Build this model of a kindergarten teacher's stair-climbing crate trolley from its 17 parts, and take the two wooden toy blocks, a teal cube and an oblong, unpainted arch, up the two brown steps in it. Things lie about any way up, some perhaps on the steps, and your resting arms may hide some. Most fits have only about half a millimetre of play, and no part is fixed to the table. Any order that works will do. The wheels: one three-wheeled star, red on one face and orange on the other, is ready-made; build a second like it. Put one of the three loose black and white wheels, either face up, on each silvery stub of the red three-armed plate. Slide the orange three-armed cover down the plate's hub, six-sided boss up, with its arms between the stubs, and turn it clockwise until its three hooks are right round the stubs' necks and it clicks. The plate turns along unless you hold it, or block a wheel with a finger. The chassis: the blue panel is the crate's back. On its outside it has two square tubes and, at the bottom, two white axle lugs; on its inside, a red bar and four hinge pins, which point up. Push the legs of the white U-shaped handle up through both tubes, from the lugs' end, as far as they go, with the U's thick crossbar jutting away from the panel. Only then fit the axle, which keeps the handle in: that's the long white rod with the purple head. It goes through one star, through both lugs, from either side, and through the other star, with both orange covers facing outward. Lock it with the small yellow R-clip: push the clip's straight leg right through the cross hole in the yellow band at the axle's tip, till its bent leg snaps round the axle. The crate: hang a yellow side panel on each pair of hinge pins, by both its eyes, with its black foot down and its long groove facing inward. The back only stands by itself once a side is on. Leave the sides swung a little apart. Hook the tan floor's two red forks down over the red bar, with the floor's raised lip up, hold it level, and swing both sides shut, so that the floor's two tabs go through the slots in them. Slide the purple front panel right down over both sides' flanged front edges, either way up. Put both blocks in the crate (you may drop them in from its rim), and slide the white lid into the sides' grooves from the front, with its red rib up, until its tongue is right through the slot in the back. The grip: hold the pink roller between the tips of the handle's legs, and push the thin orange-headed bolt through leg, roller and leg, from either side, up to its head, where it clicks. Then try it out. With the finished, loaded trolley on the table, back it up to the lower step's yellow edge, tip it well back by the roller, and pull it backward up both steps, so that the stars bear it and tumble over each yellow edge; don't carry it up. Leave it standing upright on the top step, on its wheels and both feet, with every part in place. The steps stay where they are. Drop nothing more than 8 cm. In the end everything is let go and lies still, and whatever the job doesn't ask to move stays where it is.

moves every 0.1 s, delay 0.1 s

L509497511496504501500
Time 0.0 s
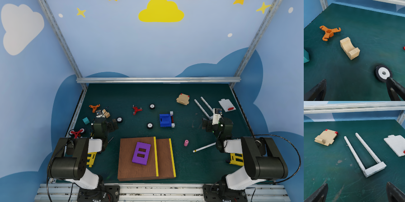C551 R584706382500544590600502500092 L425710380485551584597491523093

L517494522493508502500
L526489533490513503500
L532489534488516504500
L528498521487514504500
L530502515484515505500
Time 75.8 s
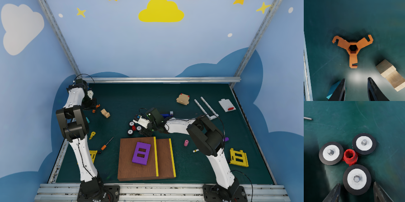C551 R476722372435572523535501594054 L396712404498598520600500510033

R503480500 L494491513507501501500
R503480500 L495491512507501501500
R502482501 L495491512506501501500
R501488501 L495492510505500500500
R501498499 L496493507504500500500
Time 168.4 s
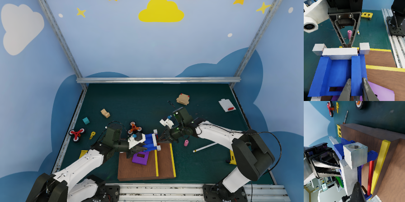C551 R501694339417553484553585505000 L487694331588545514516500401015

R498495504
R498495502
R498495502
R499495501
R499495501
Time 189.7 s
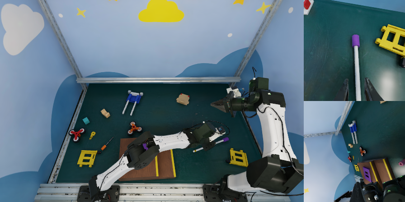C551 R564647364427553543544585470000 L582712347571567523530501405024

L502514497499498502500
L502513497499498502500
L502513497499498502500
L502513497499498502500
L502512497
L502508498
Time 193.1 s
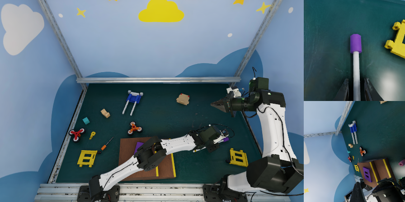C551 R564647364427553543544585471000 L590723349568569524533501406024

hold
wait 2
L500500499500501500491
L500500500500501500491
L500500500500501500495
hold
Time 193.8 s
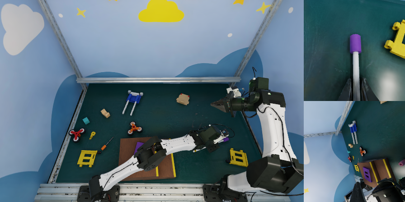C551 R564647364427553543544585471000 L590723349568569524533501405015

hold
hold
L500501500500500500486
L499501500500500500486
L499494500500500500492
L499488500500500500492
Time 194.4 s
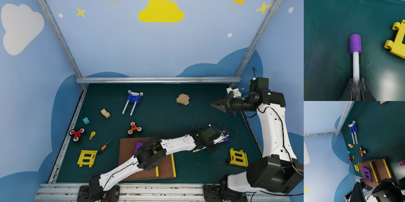C551 R564647364427553543544585471000 L590723349568569524533501405010

L499481500500500500492
L499474500
L500474500
L501477501
L501480501
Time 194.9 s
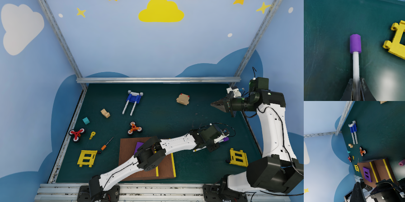C551 R564647364427553543544585471000 L589721348566571523533501405010

L502480501
L503479501501500497492
L503479502501500496492
L503480501501500496492
L503483501501500497492
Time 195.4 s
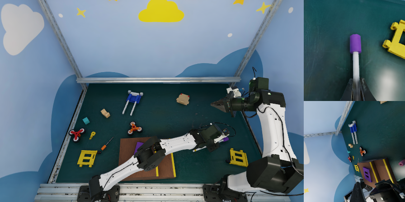C551 R564647364427553543544585471000 L589720348566572523533501405010

L503483501501500497492
L502484501501500497492
L502485501501500497492
L502488501
L501496501
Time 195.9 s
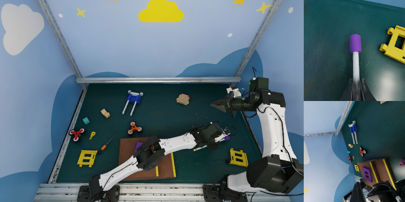C551 R564647364427553543544585471000 L590715349568569524532501405010

L500505500
L500508501
L500508501
L500508500
L500507500
L500507500
L500507500
L500507500
L499507501
R513496503500505500500 L499507500
R526491505500509500500 L499507500
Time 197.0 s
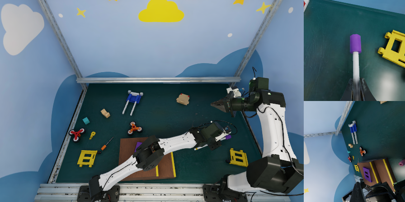C551 R565647364427553543544585470000 L590714349569569524532501405010

R538487506500513500500 L499508500
R540486504499514500500 L499508500
R527491499498510501500 L498508500
R512496497497505501500 L492495506500500502492
R501501496497501501500 L486483512500501503492
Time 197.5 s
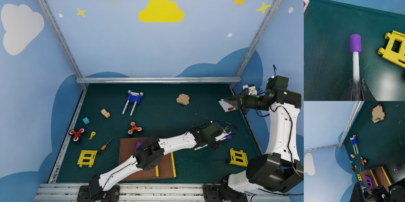C551 R579642367436552556539585465000 L590714349569569524532501405010

R498501497497500501500 L485480512501501504492
R498501497 L476473519501502505492
R499501498 L470463524502502505491
R499501498 L469457524503503504491
R499501498 L465449523504504504492
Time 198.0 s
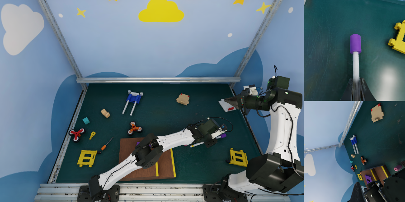C551 R579642366436552556539585464000 L584716354564574522531501405010

R499501498 L463445521504505504491
L459449518503506505492
L455456516502506506492
L451464514501506507492
L450467512501507508492
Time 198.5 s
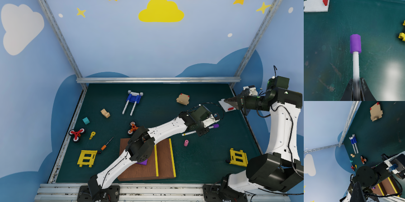C551 R579643366435553555538585463000 L572705364561576523528506404010

R497501502503498498500 L451466509500507507492
R495503505506495497500 L451465507500507506492
R494504507508493495500 L449465504500507506491
R494504506508494495500 L463469499500506504491
R493507507509493495500 L463470498500506504491
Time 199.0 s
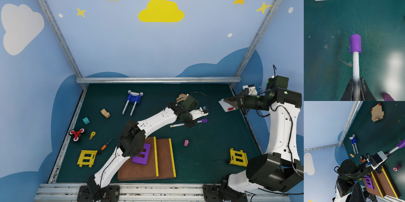C551 R578642367435553555541585467000 L554698372555581520523508403010

R493510509511492494500 L460471496499507504491
R491510510513490492500 L452472495498508505491
R489508510516489491500 L445469497498507505492
R489506511517488490500 L444467497499507504492
R489507510518488490500 L445468493498507504491
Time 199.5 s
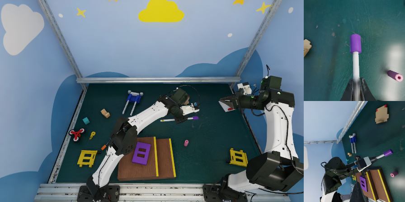C551 R575646369433552554548585478000 L541694375552584516519508402010

R493503508515491492500 L462474489498507503491
R492505507515491492500 L463477485497507503491
R491504507516491492500 L459480483496507503491
R488506508517489491500 L450478481496507504492
R491503506514492493500 L459477485497506502492
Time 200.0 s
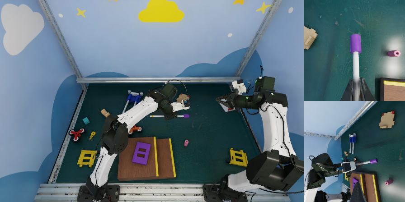C551 R572649373431550553557582497000 L525689375549586512513506401010

R491501506516492493500 L460475484497506501492
R490503506517491492500 L460477478496507501491
R487505506518490491500 L453479473495508502492
R486504506520489491500 L448478472495507501491
R486503506520489491500 L447476471495507500492
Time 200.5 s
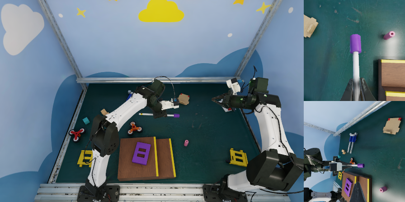C551 R568652375429548552562577513000 L510684374549587509509505401010

R487502506521489491500 L451477469495507500491
R485503506522488490500 L454479466494508500492
R483504506524487490500 L456482463493508499492
R485502504521489491500 L465486464493508499491
R484502504523489491500 L477488470494506499491
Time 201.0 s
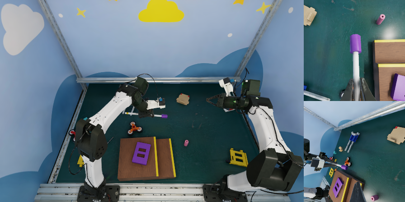C551 R562655377427545551566567535000 L493679369549587505505503400010

R483502504525488490500 L489490475495505499492
R480505503527486490514 L495492478495504499492
R479505504529486489506 L495493479495503500492
R478505503530486490505 L495492480495503500491
R477504501531486490500 L495492480495502500492
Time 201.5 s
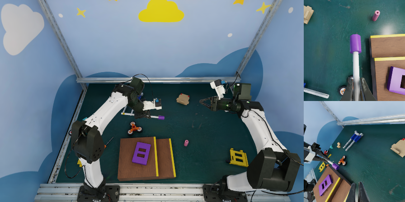C551 R556659378424542549565552556006 L492679367550587504502503400010

R478502500532486490506 L495493482496502500491
R478501499532486490505 L496495486496501500492
R478502498532487491508 L498499492497501500492
R477503496532487491505 L499502497
R477503494532487492508 L500503500
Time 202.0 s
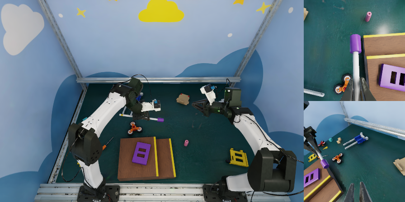C551 R546665376419536546556524580014 L491676362550587499500499400010

R478502493533487492505 L500503502
R479502492533488493508 L500502502
R479502490534488493506 L500502502
R478501487534488494508 L500502502
R479500486534488494505 L500502502
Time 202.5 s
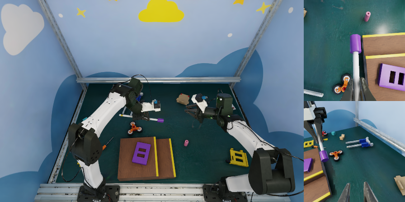C551 R538670373415531542544497590025 L491676362550587499500499400010

R479500484534488495508 L500502502
R480501483534489495506 L500502502
R479502480534489496509 L500502502
R478501479534489497506 L500502502
R476500481534490497509 L500502502
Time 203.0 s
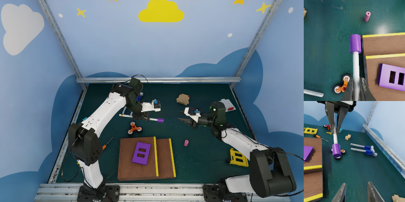C551 R529676365410524536526464589039 L491676362550587499500499400010

R476498483532492498506 L500502502
R481497488527494499500 L500502502
R483498495521497500509 L500502502
R485500500515499500509
R485501500511500501505
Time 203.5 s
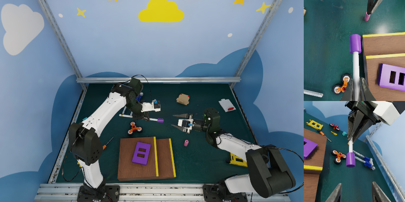C551 R520677360407518532516441579052 L491677362550587499500499400010

R487501499509500501500
R490501499508501501500
R491501499507501501500
R492502499506501501500
R492502499506500500500
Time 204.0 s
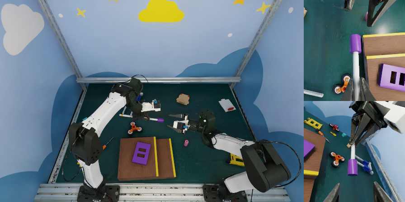C551 R516678360407516532515437576052 L491677363550587499500499400010

R493502498506500500500
R495500498505500501500
R497498499505501501500
R499498500504501501500
R499498499504501501500
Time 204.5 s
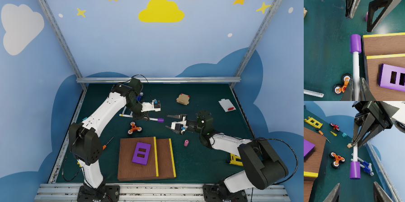C551 R514679360407516532514435575052 L491677363550587499500499400010

R499498499504501501500
R499498499504501501500
R500499498503500501500
hold
hold
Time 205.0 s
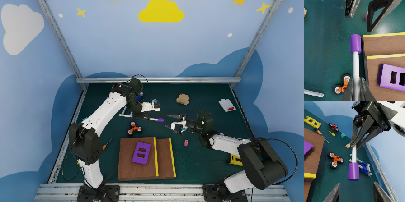C551 R513678360407514533515433573052 L491677363550587499500499400010

hold
hold
hold
hold
R494503502
R488505503499500501500
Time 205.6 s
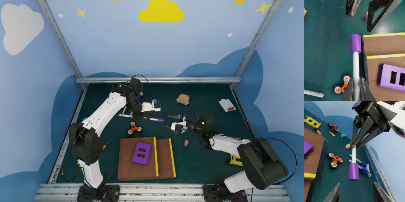C551 R513678360407514533515432572052 L491677363550587499500499400010

R483505505
R482501507
R485494509501502503500
R487488511502502504500
R488486511502502504500
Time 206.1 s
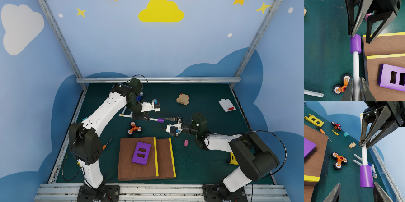C551 R508684360406516531514434574052 L491677363550587499500499400010

R489486511502502503500
R491487509501502503500
R491487509501501503500
R490489509501501503500
R490489509501501503500
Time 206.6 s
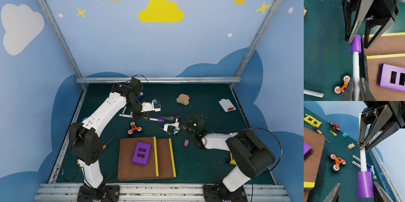C551 R505684361407515532515434574052 L491677363550587499500499400010

R492488508501501503500
R495487507501501503500
R496486507501501503500
R496487506501501503500
R496487506
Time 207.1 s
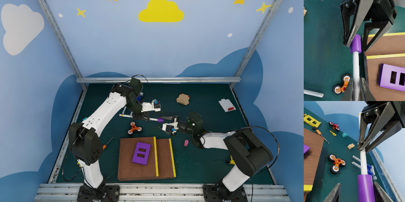C551 R504683362407515533515434574052 L491677363550587499500499400010

R497489505
R498494503
R500498501
hold
hold
